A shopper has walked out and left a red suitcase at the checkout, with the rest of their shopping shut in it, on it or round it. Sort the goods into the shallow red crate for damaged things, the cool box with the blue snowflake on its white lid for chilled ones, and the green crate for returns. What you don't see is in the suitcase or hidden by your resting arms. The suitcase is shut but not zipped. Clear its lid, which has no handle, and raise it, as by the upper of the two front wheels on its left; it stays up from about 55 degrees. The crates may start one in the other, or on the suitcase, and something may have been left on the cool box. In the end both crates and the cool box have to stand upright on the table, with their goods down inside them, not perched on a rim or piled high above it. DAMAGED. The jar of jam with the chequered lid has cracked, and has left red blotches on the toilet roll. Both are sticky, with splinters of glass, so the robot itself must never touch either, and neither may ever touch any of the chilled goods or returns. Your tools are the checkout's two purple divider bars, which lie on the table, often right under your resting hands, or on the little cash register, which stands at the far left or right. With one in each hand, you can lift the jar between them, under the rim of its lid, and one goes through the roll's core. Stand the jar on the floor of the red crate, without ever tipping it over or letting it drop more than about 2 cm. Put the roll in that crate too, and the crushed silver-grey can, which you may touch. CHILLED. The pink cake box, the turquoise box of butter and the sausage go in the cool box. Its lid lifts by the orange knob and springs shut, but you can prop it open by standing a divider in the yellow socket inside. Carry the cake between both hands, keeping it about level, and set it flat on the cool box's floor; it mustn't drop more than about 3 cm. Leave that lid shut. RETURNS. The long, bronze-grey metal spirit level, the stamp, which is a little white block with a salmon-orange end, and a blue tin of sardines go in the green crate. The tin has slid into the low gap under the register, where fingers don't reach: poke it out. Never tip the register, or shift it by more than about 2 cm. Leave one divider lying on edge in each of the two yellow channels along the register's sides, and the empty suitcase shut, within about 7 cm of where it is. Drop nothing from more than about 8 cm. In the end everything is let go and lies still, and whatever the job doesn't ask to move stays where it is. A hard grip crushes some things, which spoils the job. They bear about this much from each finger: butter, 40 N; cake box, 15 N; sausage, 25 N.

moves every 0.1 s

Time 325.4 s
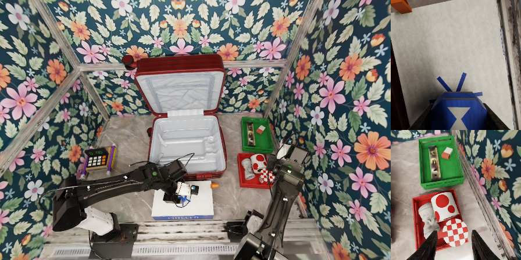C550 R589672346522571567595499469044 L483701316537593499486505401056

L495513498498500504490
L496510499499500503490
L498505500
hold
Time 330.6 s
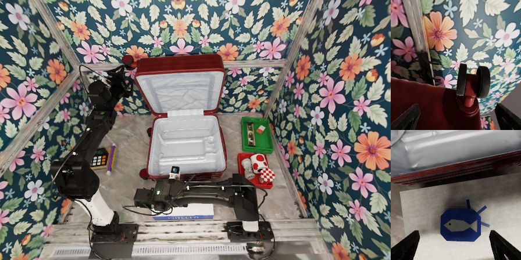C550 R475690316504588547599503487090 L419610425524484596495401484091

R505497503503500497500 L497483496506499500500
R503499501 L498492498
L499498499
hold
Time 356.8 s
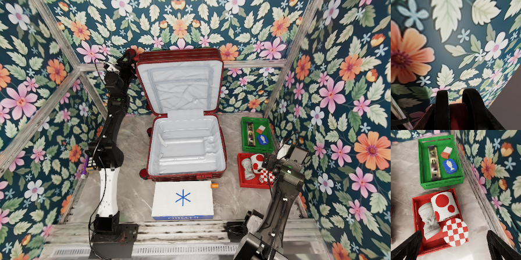C550 R589672346522571567595500469083 L419602453518455588492410456049

L500496498
L500496498
L500496498
L499497498
L500497498
L500497498
L500496498
L500497498
L500497498
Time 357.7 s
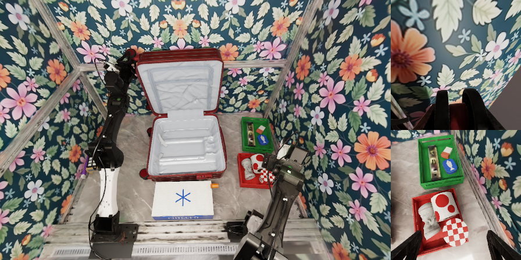C550 R589672346522571567595500469083 L419602453518456588492410457049

L500497498
L500497498
L500496498
L500497498
L500497498
L500497498
L500497498
L500497498
L500497497501501501490
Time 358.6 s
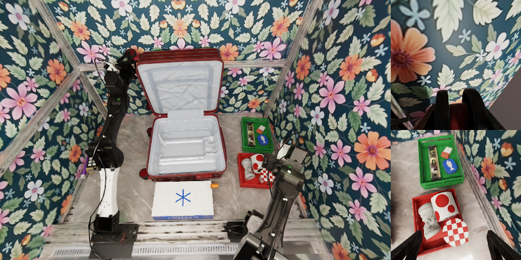C550 R589672346522571567595500469083 L420602453518456588491410457049

L500498497501501503490
L500499494500500508490
L500500492500499513490
L500500488500499514490
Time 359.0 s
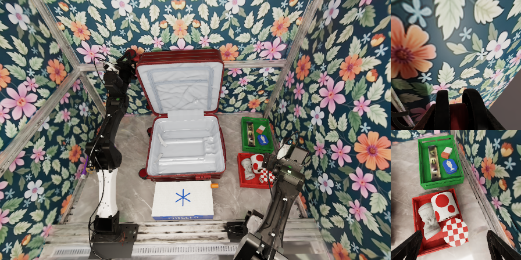C550 R589672346522571567595500469083 L420602452519459589490409460049

L500501486500499515490
L501501483500499515490
L501500481500499514490
L501501476499499514490
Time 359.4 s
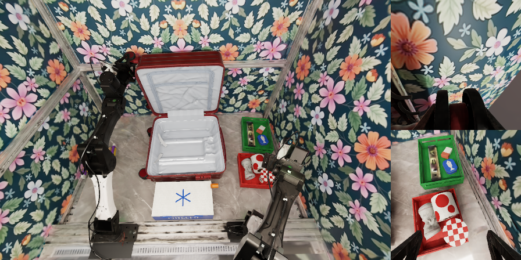C550 R589672346522571567595500469083 L420602445521465591491406466049

L501501472498499514490
L502503466496500513490
L502504463494500513490
L503506457493500513490
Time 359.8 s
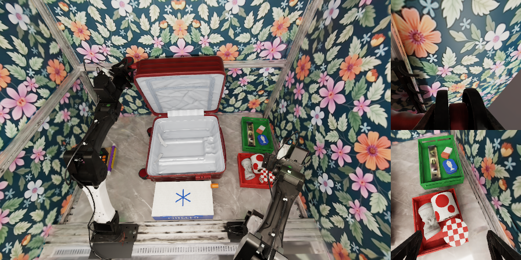C550 R589672346522571567595500469083 L421603433524474594491403475049

L503508454493501513490
L503511451493501512490
L504512450494501512490
L504515450495501511490
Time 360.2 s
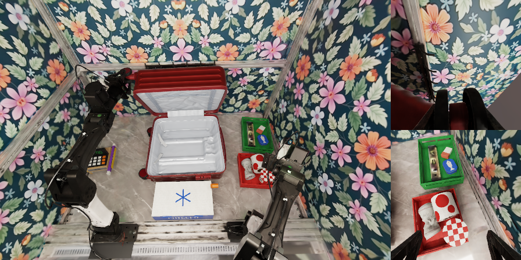C550 R589672346522571567595500469083 L422608416526487596492401488048

L504516450496502511490
L504518452497502511490
L505519453498502511490
L505521455498503511490
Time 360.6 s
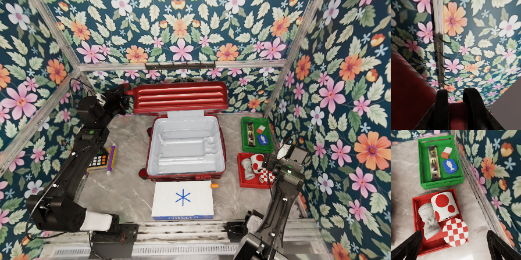C550 R589672346522571567595500469083 L423617398527497596492400499048

L505523457499503510490
L505524459499503510490
L505525461500504510490
L506527463500504510490
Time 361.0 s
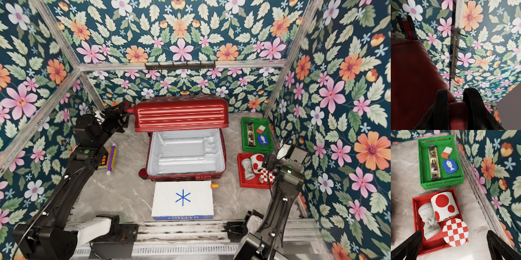C550 R589672346522571567595500469083 L423627384529505596492401507048

L506527465501504509490
L506529467503504509490
L505529469505504509490
L505529472507503509490
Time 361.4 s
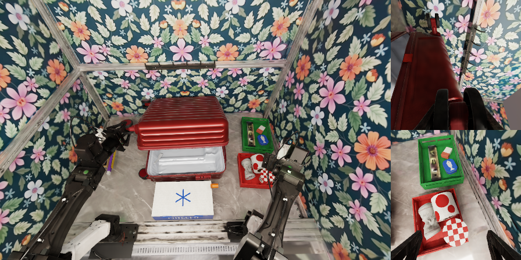C550 R589672346522571567595500469083 L424643369531512594493401515047

L506528475508503509490
L505527480510503508490
L505524483511503508490
L505520487512503508490
